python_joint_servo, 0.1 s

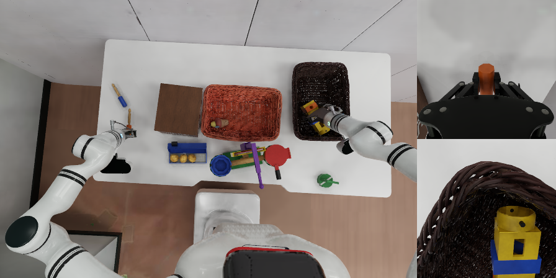R joints 64 74 -2 63 94 -20 8, 473 -272 60, 39 7 -92, -55 82 -17, 58. L joints -27 -65 -45 -74 -71 49 -23, 361 433 61, 25 7 -97, -3 100 7, 17. Camera 275 115 955, 8 1 -100, 5 -100 -1
right.servo_j([1.114, 1.296, -0.041, 1.108, 1.648, -0.357, 0.137])
right.gripper.move(0.058)
left.servo_j([-0.463, -1.130, -0.783, -1.291, -1.239, 0.857, -0.406])
left.gripper.move(0.017)

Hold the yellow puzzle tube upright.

right.servo_j([1.114, 1.298, -0.040, 1.107, 1.649, -0.358, 0.137])
right.gripper.move(0.059)
left.gripper.move(0.000)
